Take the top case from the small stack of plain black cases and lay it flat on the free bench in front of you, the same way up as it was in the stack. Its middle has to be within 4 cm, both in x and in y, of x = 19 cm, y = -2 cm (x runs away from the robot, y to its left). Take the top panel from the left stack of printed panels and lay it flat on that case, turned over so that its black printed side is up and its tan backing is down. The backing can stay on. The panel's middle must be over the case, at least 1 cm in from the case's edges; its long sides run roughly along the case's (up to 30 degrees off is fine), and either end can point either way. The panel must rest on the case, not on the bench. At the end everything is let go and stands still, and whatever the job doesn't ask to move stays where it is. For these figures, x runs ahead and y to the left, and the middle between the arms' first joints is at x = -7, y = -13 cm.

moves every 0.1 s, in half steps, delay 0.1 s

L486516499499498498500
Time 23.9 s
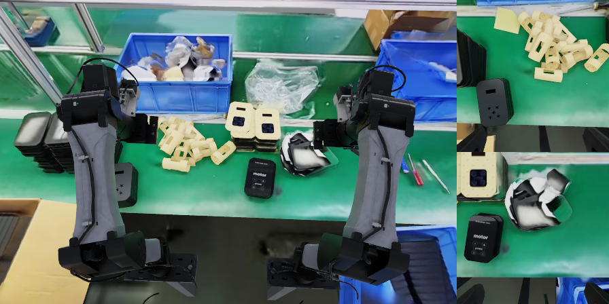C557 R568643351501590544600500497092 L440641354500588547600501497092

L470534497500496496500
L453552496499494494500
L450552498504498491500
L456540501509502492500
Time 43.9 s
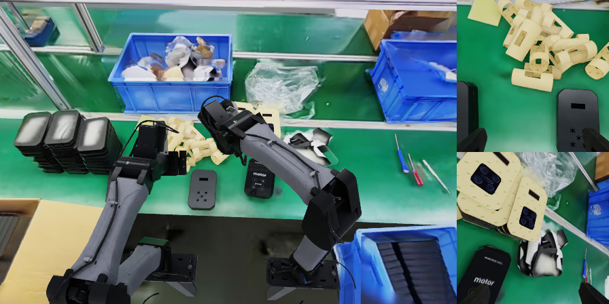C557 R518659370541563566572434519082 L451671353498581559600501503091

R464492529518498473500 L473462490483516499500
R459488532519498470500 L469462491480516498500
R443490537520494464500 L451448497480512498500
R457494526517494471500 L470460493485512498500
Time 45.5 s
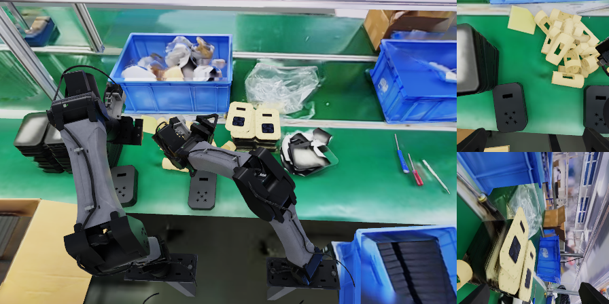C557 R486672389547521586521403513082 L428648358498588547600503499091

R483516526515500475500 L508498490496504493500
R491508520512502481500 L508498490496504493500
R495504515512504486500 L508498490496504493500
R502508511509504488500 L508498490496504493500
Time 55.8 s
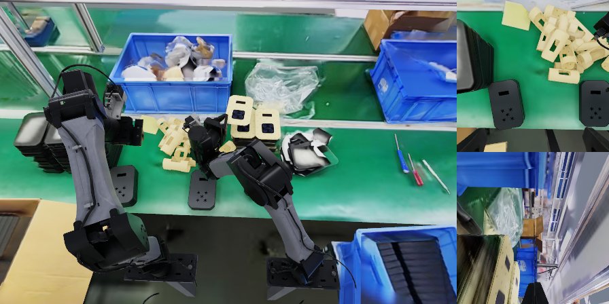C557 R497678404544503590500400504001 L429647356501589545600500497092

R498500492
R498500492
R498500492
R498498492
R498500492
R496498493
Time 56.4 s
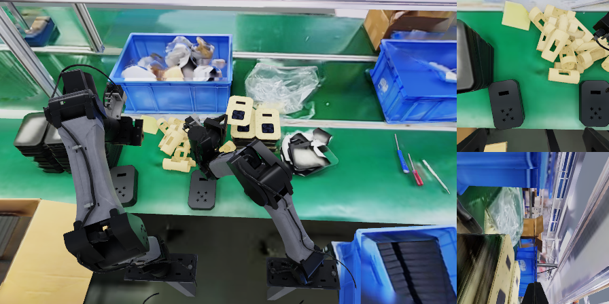C557 R497678404544504590500400504001 L429647356501589545600500497092

R496498493
R497498495
R497498495
R492478484501502506500
R485458472504502511500
R480434451510500532500
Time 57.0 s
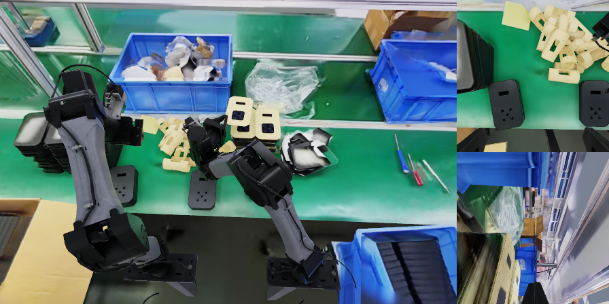C557 R496677403544504590500400505001 L429647356501589545600500497092

R476420437513500548500
R486436431514498569500
R495462430510496583500
R505494434508494591500
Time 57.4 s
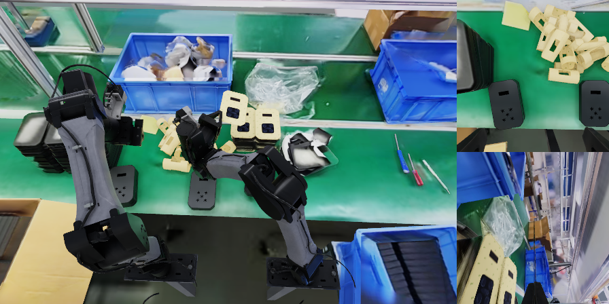C557 R492662394540507591525403497001 L429647356501589545600500497092

R504518437505490593500
R498526438505486597500
R491522438504484600500
R489516439506484604500
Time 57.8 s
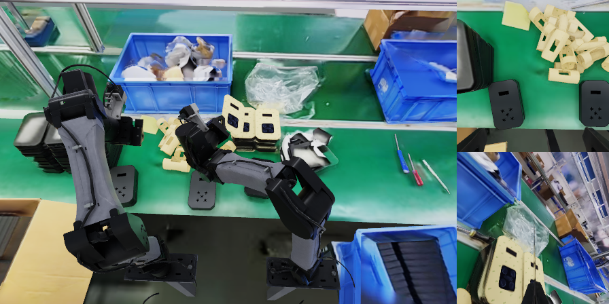C557 R494659384530518594565425494001 L429647356501589545600500497092

R486510438506486606500
R484514439501488607500
R482518439500490608500
R481524437495492608500
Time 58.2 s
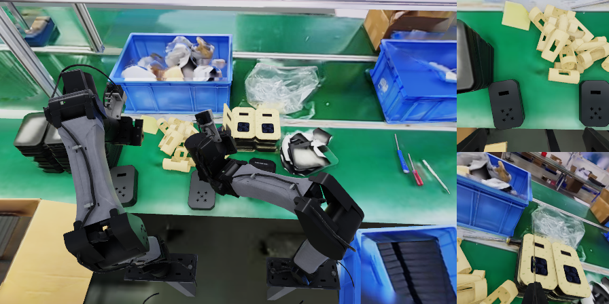C557 R495659374512525596594466497001 L429647356501589545600500497092

R481530437490494607500
R479536438484496608500
R479542438479496608500
R480552435473498605500
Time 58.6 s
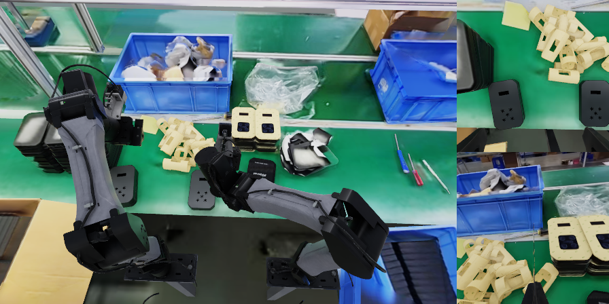C557 R494662364495529595599517500001 L429647356501589545600500497092

R477560435470498605500
R474560434467498604500
R474558434465498605500
R472556438467500608500
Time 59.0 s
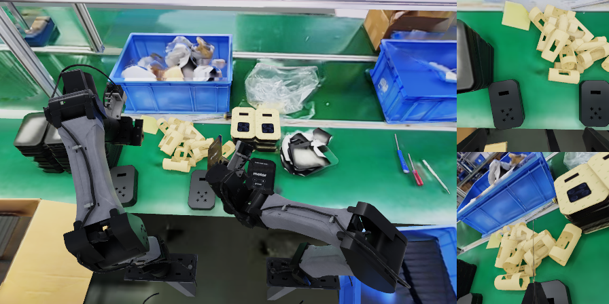C557 R494672353479537591580559494001 L429647356501589545600500497092

R471554440467502611500
R470572450470504605500
R472582461472508596500
R471572480481510577500
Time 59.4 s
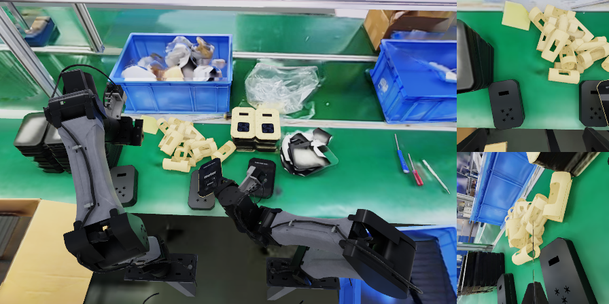C557 R494687343464540585546586479001 L429647356501589545600500497092

R472554492486510562500
R471508501497506549500
R478496502501502532500
R483488499502498520500
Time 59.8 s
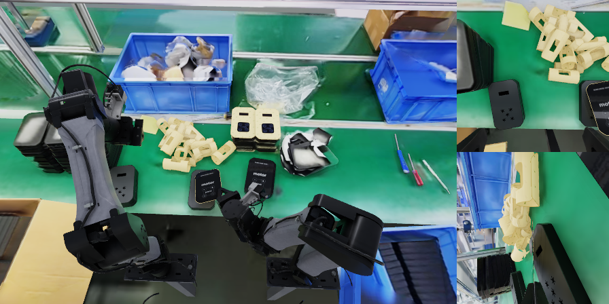C557 R493697341460537584523593470001 L429647356501589545600500497092

R486490499501498513500
R487498498500498507500
R489502497
R489502497
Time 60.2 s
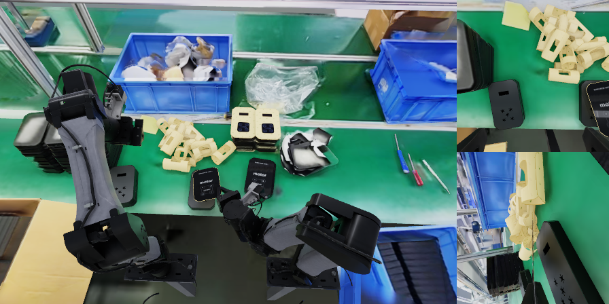C557 R492696342458534584517594471001 L429647356501589545600500497092

R491502496
R492504498
R493504500
R495506499
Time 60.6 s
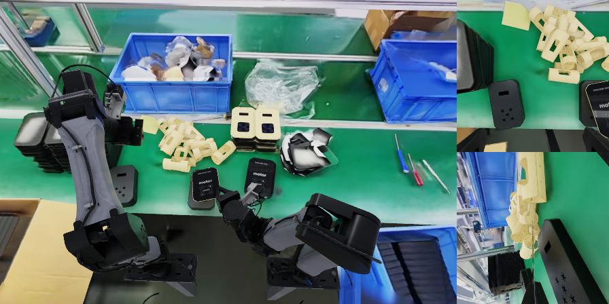C557 R491695341458533584516594471001 L429647356501589545600500497092

R495504499
R495504499
R495506499
R495506499
R495506499
R495506499
R495506499
R496504500
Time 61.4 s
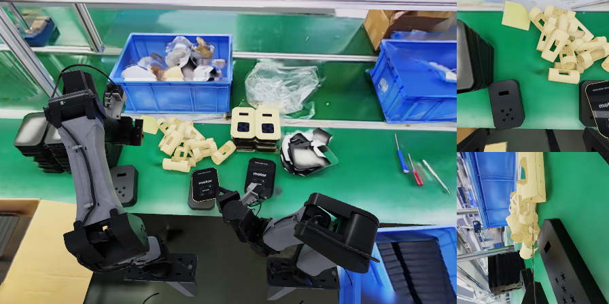C557 R491696341458534584516594471001 L429647356501589545600500497092

hold
hold
hold
hold
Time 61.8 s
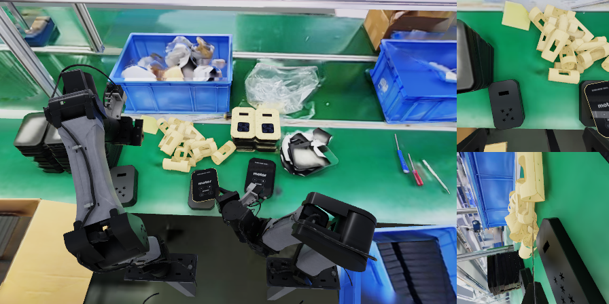C557 R491696341457534584516594471001 L429647356501589545600500497092

hold
R498502501
R498506501
R500506500
R500504500
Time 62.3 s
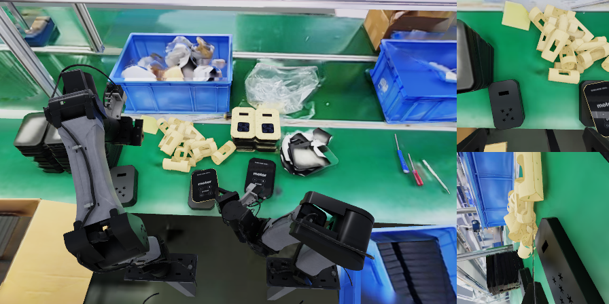C557 R491697341457534584517594470001 L429647356501589545600500497092

R500504500501500502521
R500508500500500500521
R502510499500500500536
R503510498500500500522
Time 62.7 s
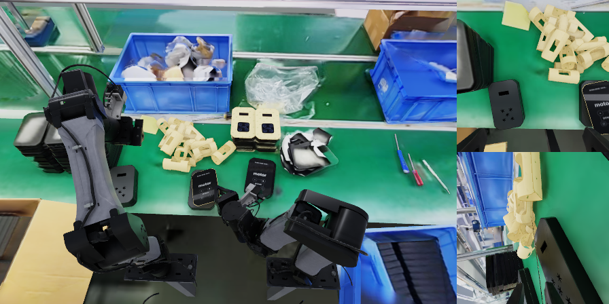C557 R490698342457534584516594471025 L429647356501589545600500497092

R503510498500500500533
R503510498500500500522
R503510498500500500533
R503510498500500500522
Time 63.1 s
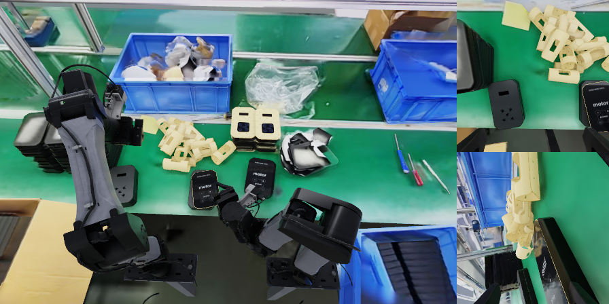C557 R490699342457533584516594471068 L429647356501589545600500497092

R514508480499500498511
R524506462
R531492451
R540472455
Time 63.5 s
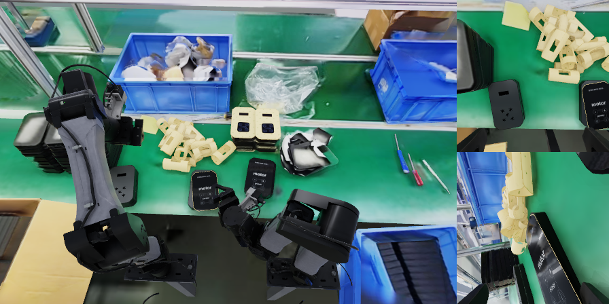C557 R490701338454534582517594470084 L429647356501589545600500497092

R548442471502508499500
R557428482499510491500
R558440488497510483500
R550462491492508475500
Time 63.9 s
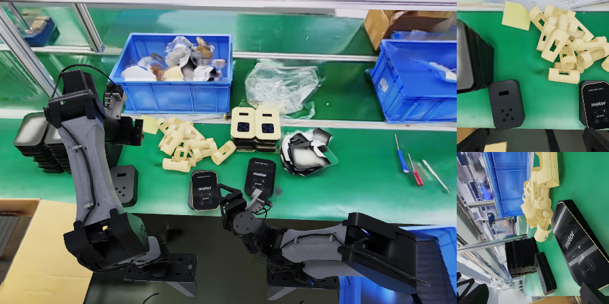C557 R494685332450525583506597475084 L429647356501589545600500497092

R536502494491508470500
R528524497491506470500
R522530498493506476500
R517516501495506484500
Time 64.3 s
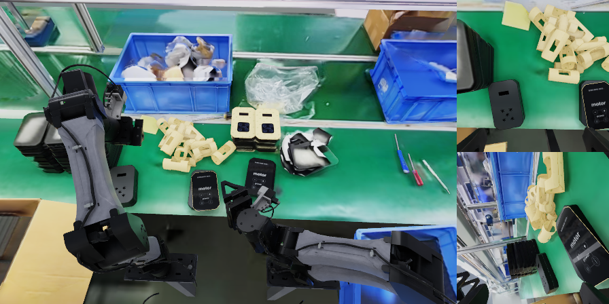C557 R497681331453530583512595472084 L429647356501589545600500497092

R513504502499506491500
R511498503500506493500
R509494504501506495500
R510494505501506495500
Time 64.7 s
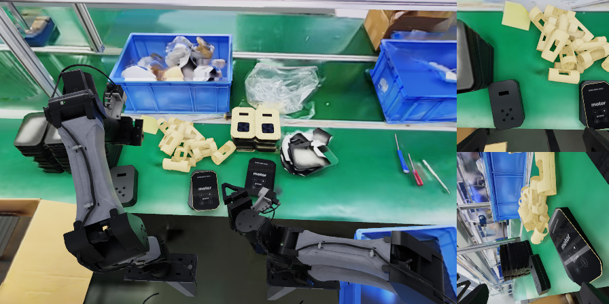C557 R498683331454533582515594471084 L429647356501589545600500497092

R510494505502506496500
R510494505502506496500
R510494505502506496500
R510494505502506496500
R510494505502506496500
R509494504502506496500
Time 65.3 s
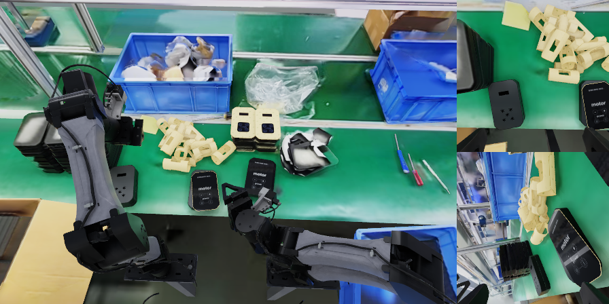C557 R498683331454533583515594471084 L429647356501589545600500497092

R507494503
R504492502
R501490502
R498490501
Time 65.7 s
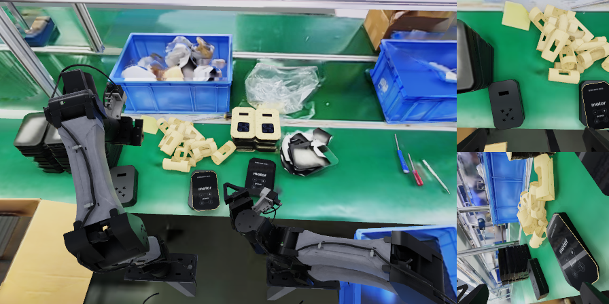C557 R499684331457533584516594471084 L429647356501589545600500497092

R498492501
R498492501
R500492500
R500494500
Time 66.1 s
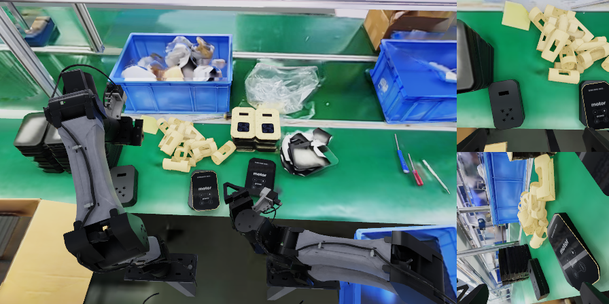C557 R499683331457533584516594471084 L429647356501589545600500497092

R500494500
R498492501
R498494501
R498492501
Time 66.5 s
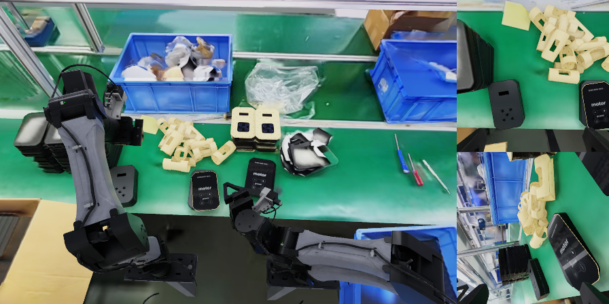C557 R499683331457533584516594471084 L429647356501589545600500497092

R500494500
R498494501
R498492501
R500494500
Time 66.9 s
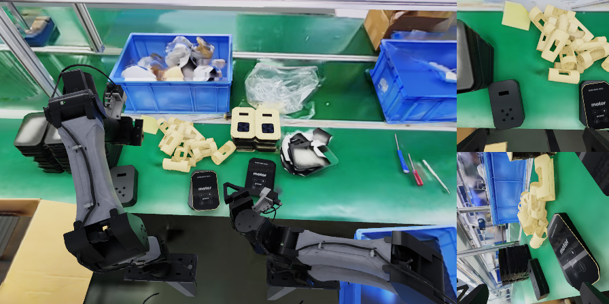C557 R499683331457533584516594471084 L429647356501589545600500497092

R498494501
R498494501
R500494500
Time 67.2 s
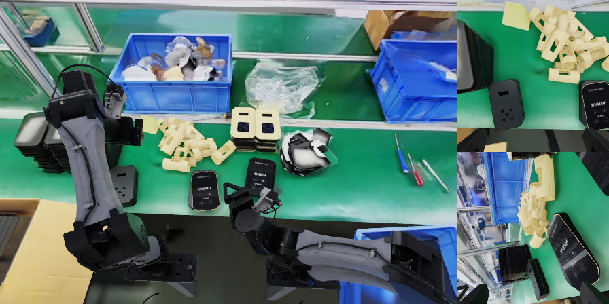C557 R499683331457533584516594471084 L429647356501589545600500497092

R498494501
R498492501
done
